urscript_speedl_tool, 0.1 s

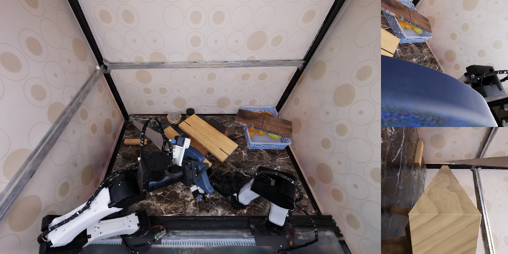R 24 752 357, -78 -1 62, 1 -100 -1, 19. L 37 498 248, 87 29 41, 48 -71 -52, 28. Camera 891, -1 76 65, 100 1 0

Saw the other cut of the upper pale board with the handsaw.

speedl(in_tool([0.000, 0.000, 0.000, 0.00, 0.00, 0.00]), a=5) # right
rq_move(255) # right
speedl(in_tool([-0.003, 0.154, 0.124, -0.15, 0.25, -0.18]), a=5) # left
rq_move(255) # left
